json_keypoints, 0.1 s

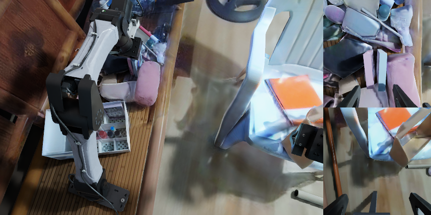R 276 -274 303, 45 1 -89, 0 -100 -2, 92. L 474 291 139, 31 -1 -95, 8 -100 4, 51. Camera 41 21 803, 37 13 -92, 33 -94 0
{"right": {"points": [221.5, -275.2, 409.6, 275.8, -217.6, 303.5, 275.8, -329.6, 301.7]}, "left": {"points": [436.2, 292.5, 252.6, 476.6, 256.1, 140.0, 471.0, 326.4, 137.3]}}

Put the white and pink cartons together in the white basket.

{"right": {"points": [221.4, -275.2, 409.8, 275.8, -217.6, 303.7, 275.7, -329.5, 301.9]}, "left": {"points": [444.3, 290.7, 248.9, 490.2, 258.5, 136.9, 483.4, 330.0, 136.6]}}
